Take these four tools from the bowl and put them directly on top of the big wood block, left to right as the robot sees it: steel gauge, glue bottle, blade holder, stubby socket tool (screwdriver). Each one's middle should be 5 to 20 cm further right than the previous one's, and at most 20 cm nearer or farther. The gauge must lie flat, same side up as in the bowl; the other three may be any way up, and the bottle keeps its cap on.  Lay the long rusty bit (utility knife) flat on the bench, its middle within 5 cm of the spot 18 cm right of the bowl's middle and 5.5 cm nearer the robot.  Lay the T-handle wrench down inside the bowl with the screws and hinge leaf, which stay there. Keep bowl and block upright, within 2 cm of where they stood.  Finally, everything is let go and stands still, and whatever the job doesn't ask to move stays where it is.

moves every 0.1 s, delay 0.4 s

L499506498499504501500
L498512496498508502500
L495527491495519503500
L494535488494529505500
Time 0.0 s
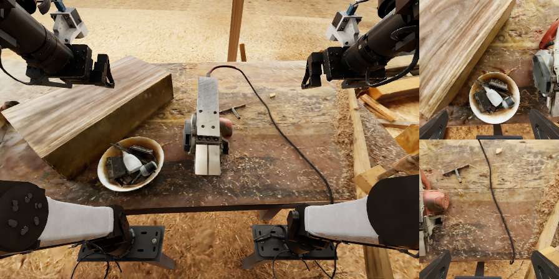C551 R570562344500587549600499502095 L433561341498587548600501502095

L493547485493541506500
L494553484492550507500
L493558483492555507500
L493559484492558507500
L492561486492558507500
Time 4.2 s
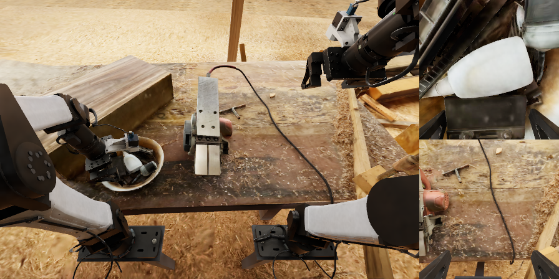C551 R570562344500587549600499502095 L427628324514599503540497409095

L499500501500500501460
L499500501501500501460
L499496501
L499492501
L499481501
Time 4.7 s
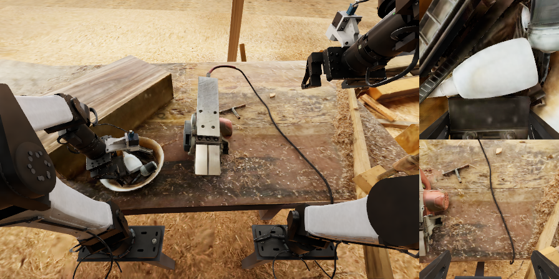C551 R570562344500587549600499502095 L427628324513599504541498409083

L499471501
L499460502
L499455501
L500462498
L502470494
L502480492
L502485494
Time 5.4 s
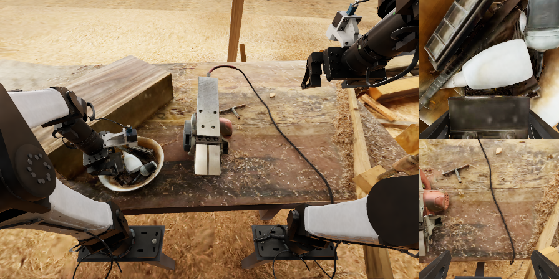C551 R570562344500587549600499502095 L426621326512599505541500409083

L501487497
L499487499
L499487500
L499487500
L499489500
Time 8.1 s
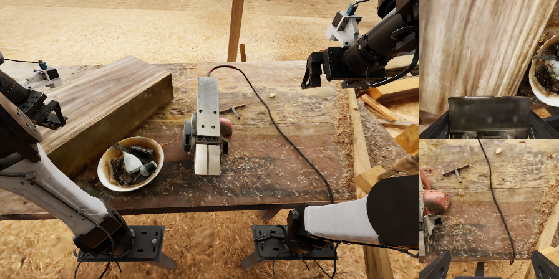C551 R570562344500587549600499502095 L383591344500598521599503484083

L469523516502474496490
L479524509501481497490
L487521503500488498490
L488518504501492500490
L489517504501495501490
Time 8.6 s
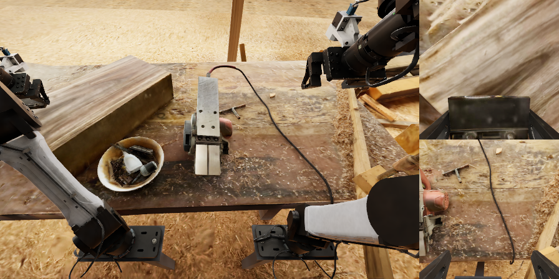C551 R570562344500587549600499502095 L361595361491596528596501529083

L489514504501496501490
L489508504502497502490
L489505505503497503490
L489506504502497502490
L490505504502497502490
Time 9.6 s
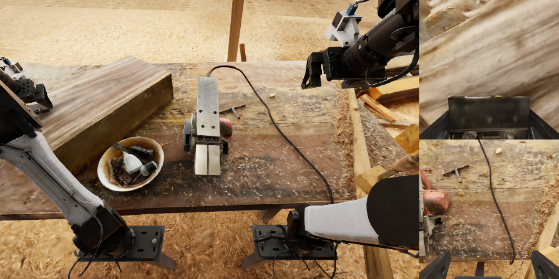C551 R570562344500587549600499502095 L359600362491596526593499538083

L501502499
L502501499
L502501499
L502501499
L502501499
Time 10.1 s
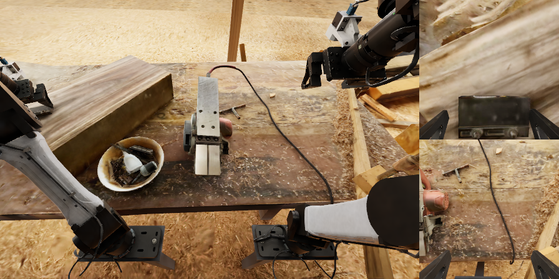C551 R570562344500587549600499502095 L357601362488596527592500540094

L502501499
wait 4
L501493500
L501488499502500501500
L506475495503500502500
L510464491504499504500
L525452481503497505500
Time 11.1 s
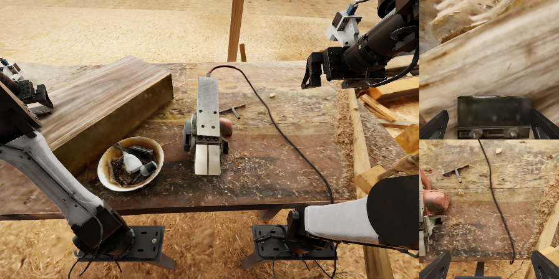C551 R570562344500587549600499502095 L357601362489596526592500540094

L537446474503495505500
L552459468501493504464
L561476468499492503464
L567501470498491502481
L565513475499489503500
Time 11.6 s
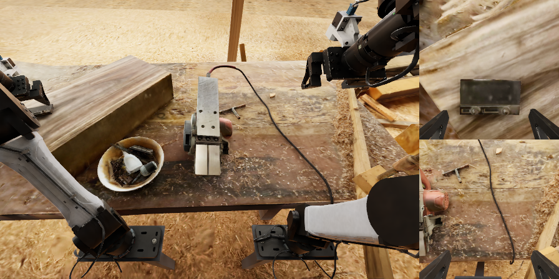C551 R570562344500587549600499502095 L362591356485595527591502542094

L563521477499488504500
L561520480501487506500
L560520481501486506500
L560520480502485506500
L560521479501483505500
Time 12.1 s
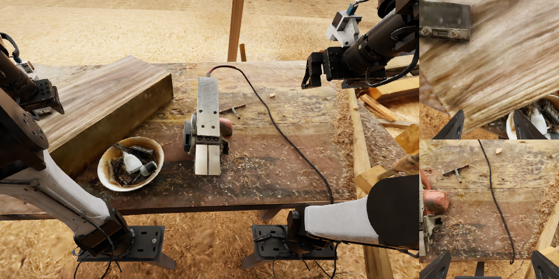C551 R570562344500587549600499502095 L394592342484597519588505547058

L561523477501482505500
L558525477500482504500
L555526476500481504500
L541525480500482503500
L530524483500483503500
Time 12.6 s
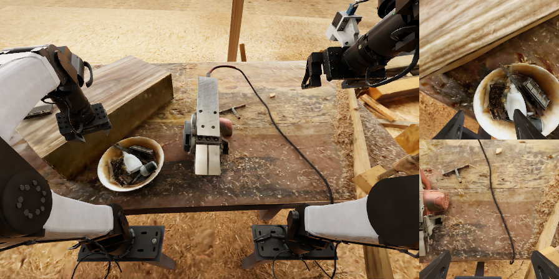C551 R570562344500587549600499502095 L425603332479597514584511553058

L512518490501485503500
L502514497502488503500
L497508501502492503500
L496504502501495503500
L496502502500497503500
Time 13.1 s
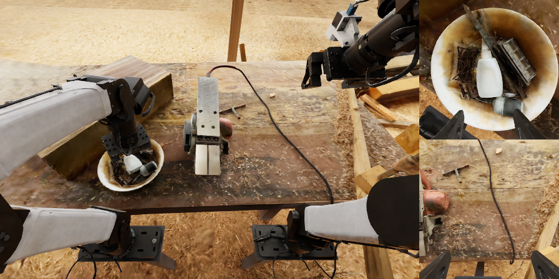C551 R570562344500587549600499502095 L444614324476597509577514562058

L496501501500498503500
L496501500499499503500
L496501499499499503500
L497501499
L498501499
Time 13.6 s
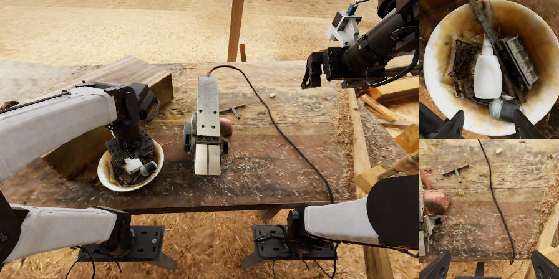C551 R570562344500587549600499502095 L444615325475596510573512567058

hold
hold
hold
hold
L499504500
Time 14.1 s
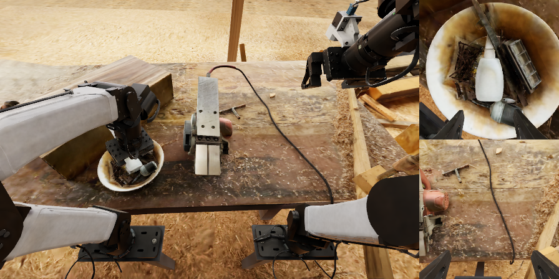C551 R570562344500587549600499502095 L443616325473596509572514568058

L498509500
L496517501500501500500
L495523503
L493526506
L493525508
L494519510502502499500
L496513510503503499500
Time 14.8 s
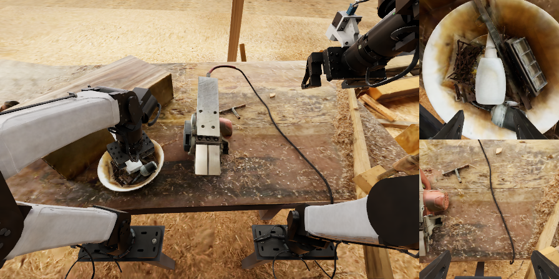C551 R570562344500587549600499502095 L443620324472596508572515568058

L498506509503503499500
L499503506502502499500
L499501504
L499501502
L499501502
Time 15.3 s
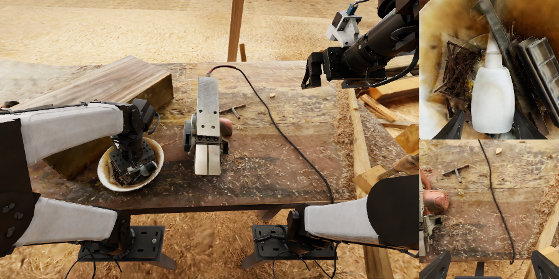C551 R570562344500587549600499502095 L440628325472596508572515568058

hold
L499501500500501499460
L500500500500501499460
L501500500500501499460
L501500499500501499460
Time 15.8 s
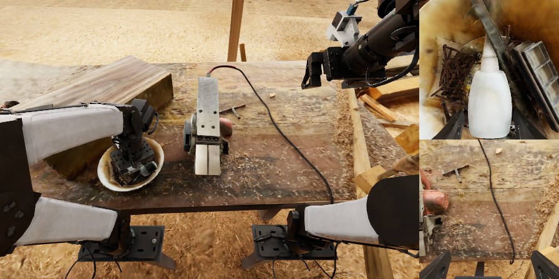C551 R570562344500587549600499502095 L440628325472596509572515568058

L501500499500500499460
L502499498499500498490
L502498496
L502494492497500496490
L503491488495500494490
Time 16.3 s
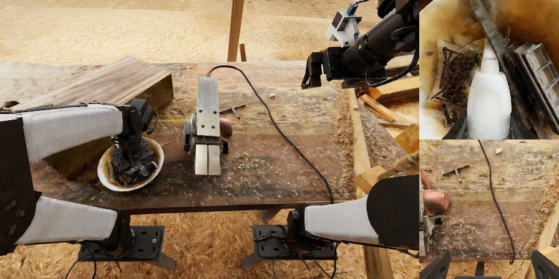C551 R570562344500587549600499502095 L440628326472596509573515567045

L502481484495500495490
L501472482496500496490
L500463486499500499490
L499458489502500502490
L498464492503500503490
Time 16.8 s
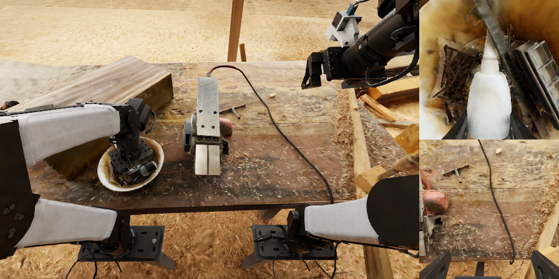C551 R570562344500587549600499502095 L440627323476597506573514567045

L497471493503500504490
L497481495501499504490
L497487498501499504490
L498490501501499503490
L498490503502498503490
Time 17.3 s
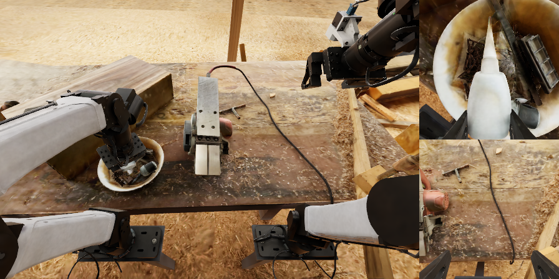C551 R570562344500587549600499502095 L439616320477597509574512566045

L498490503503498503490
L498491504503498503490
L498492503502499502490
L499495502
L499497501
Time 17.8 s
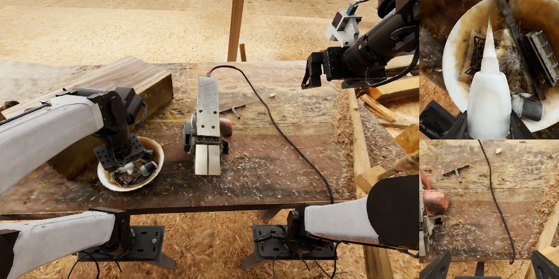C551 R570562344500587549600499502095 L439614318475596508574514566045

hold
hold
hold
hold
L498494504
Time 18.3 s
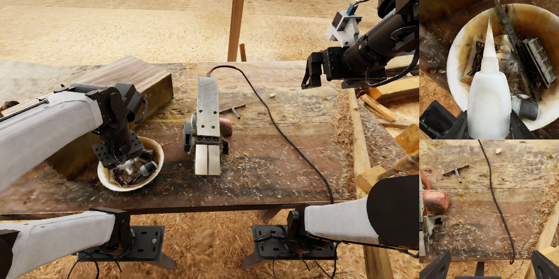C551 R570562344500587549600499502095 L439613319473596509573514567045

L496487507501502499490
L490471514502504499490
L484461519501506498490
L475456526500510497490
L470458530499513496490
L462473535498516496490
L457485540498518495490
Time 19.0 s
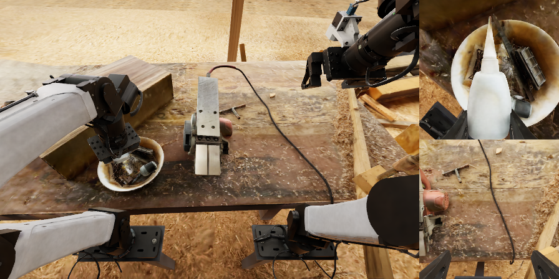C551 R570562344500587549600499502095 L436603324473595514573511568045

L451499546499519494490
L446506553501520494490
L443508559504520494490
L442507562507520495490
L443507562508520495490
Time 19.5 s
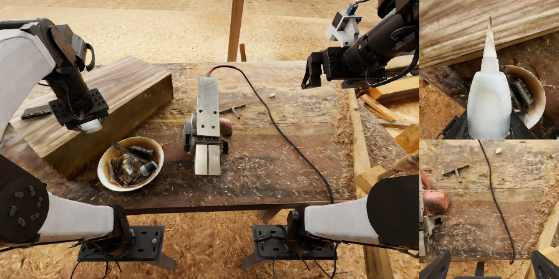C551 R570562344500587549600499502095 L416590337476596515577509563045

L445508560508519495490
L456512551508517495490
L467518540506515495490
L484522525504512495490
L492521519504509496490
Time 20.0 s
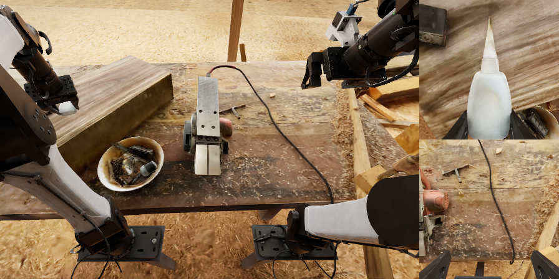C551 R570562344500587549600499502095 L389592357483596520586505551045

L498518513504506497490
L499516512505505497490
L499516510504504497490
L500513509504503497490
L499510509504503497490
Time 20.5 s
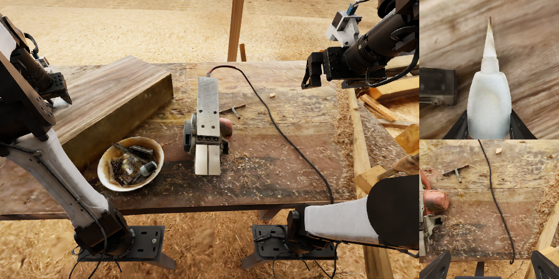C551 R570562344500587549600499502095 L380597366487596524590502543045

L500510508504503497490
L500509507503503497490
L500509507503503497490
L500507506503502498516
L500507505502502498516
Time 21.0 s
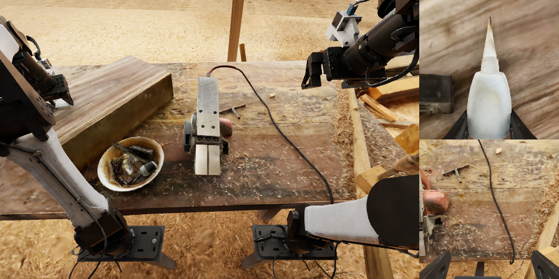C551 R570562344500587549600499502095 L380599366487596524591502542045

L500506503500501499515
L500504501
L500502500
hold
hold
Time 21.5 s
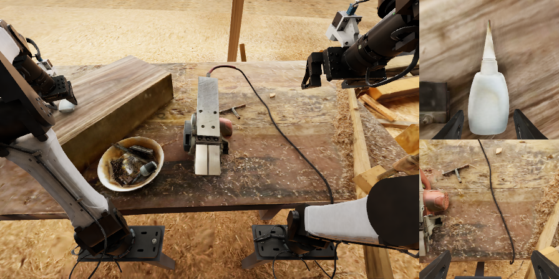C551 R570562344500587549600499502095 L380601368490595528592498539059

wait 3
L500494499
L501489498
L505478494499501500500
L510469489499503500500
L523463477497507500500
L535460466495511500500
L549458453493516500535
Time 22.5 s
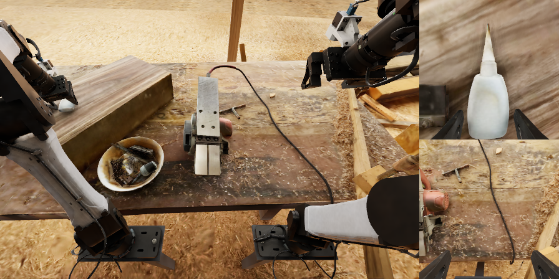C551 R570562344500587549600499502095 L380599368490596528592498539060

L560456446493519501535
L567472446491522500518
L567488450490522500500
L565511460489522500500
L564526469489522501500
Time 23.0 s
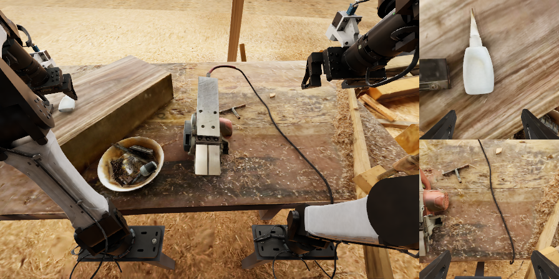C551 R570562344500587549600499502095 L391587358493597524596500528094

L563537477491521502500
L559540485494520503500
L554540491496518503500
L549539495498516504500
L538535498500512503500
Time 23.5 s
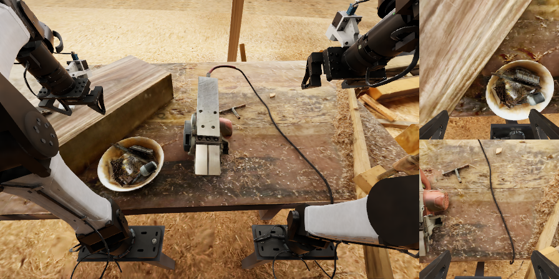C551 R570562344500587549600499502095 L420592344502600509600498497094

L529531499501508503500
L515521502503503503500
L506514503504500502500
L500507502503498502500
L499503500502498502500
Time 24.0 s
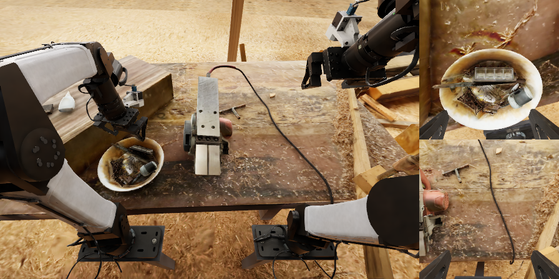C551 R570562344500587549600499502095 L442611340503600499595496470094

L498500498
L499500496
L499500495
L499500495
L499499495
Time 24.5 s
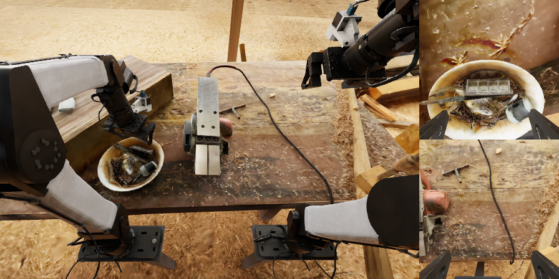C551 R570562344500587549600499502095 L443614342503600502595498470094

L499498497
L500497498
L500497499
L500498499
hold
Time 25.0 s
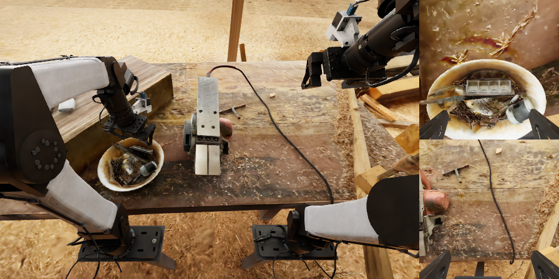C551 R570562344500587549600499502095 L443615341501600501596499471094

hold
hold
L500505500
L500509501
L500518501
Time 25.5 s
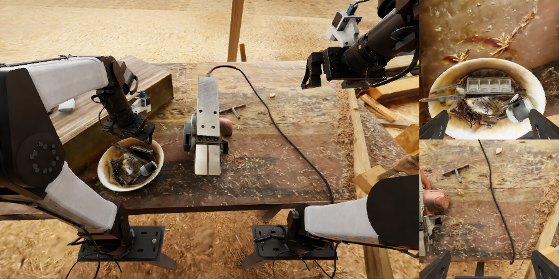C551 R570562344500587549600499502095 L443614341501600502596500471094

L501525504
L501530505
L501531507501500499500
L501526509
L501521509
L501514508
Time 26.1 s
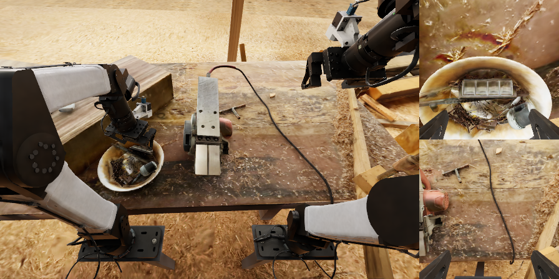C551 R570562344500587549600499502095 L443620339501600501596499471094

L501511505
L501509503
L500507502
L500507501
L501507500
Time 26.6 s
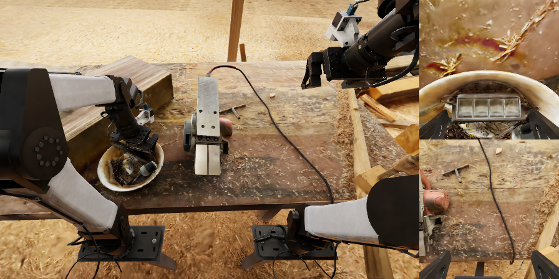C551 R570562344500587549600499502095 L443626341501600503596500471094

L501507500498500499460
L501506500499500499460
L500504500499500499460
L501503500499500500460
L501503500499500500460
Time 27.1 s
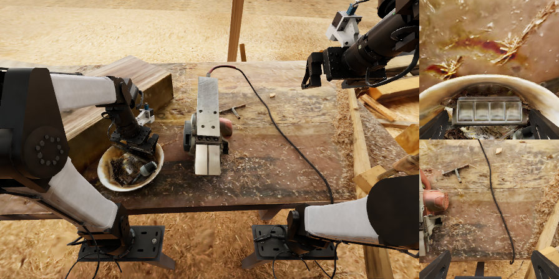C551 R570562344500587549600499502095 L443627341501600502596500471081

L501499500
L500495500
L500484500
L500473502
L500464502
L500460501
L500465497
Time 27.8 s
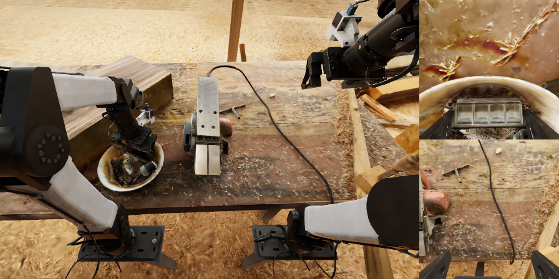C551 R570562344500587549600499502095 L443627341501600502596500471081

L500470496
L500478495
L500484497
L500487498
L500487500
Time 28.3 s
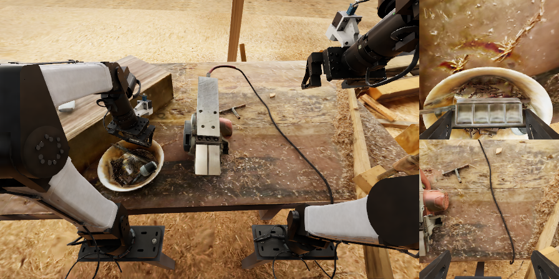C551 R570562344500587549600499502095 L443617342501600501596499471081

L500487502503500500490
L500487502504500500490
L500488502503500500490
L500493501
L500497501
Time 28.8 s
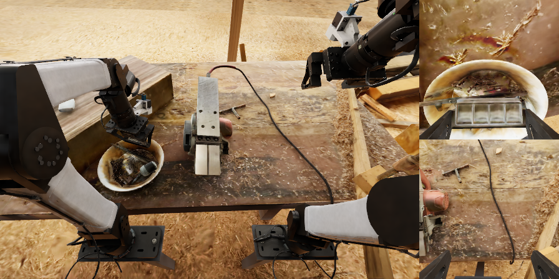C551 R570562344500587549600499502095 L443616341501600499596499471081

hold
hold
hold
hold
L497495504502497500490
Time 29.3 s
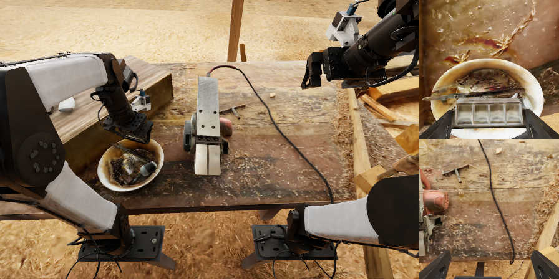C551 R570562344500587549600499502095 L443613342501600502596500471081

L494489507503495500490
L486473514507488501490
L478461519510482502490
L469450526513475502490
L463445529514471503490
L456456534515468503490
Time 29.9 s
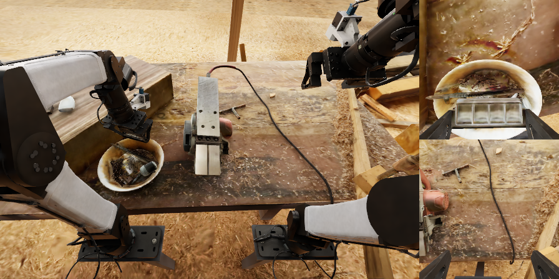C551 R570562344500587549600499502095 L442610344501600505597501474081

L451472539513466503490
L444498544511466502490
L439512553513465503490
L436517558516466504490
L436515562519467505490
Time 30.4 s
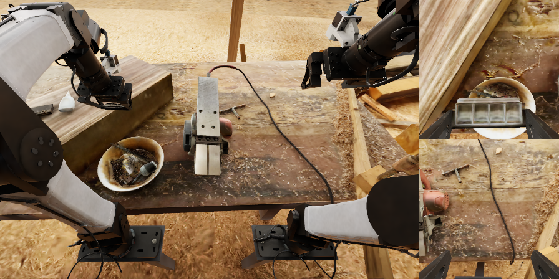C551 R570562344500587549600499502095 L428587357493596527599505510081

L444514557519472505490
L451514550517476506490
L466515536513484505490
L476515526510489504490
L483511517508493504490
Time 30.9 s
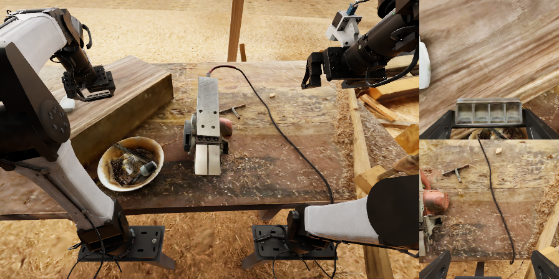C551 R570562344500587549600499502095 L406594374478592533587503549081

L487513511505495503490
L490514507502497503490
L490512505502498502490
L491511504501498502490
L492511503
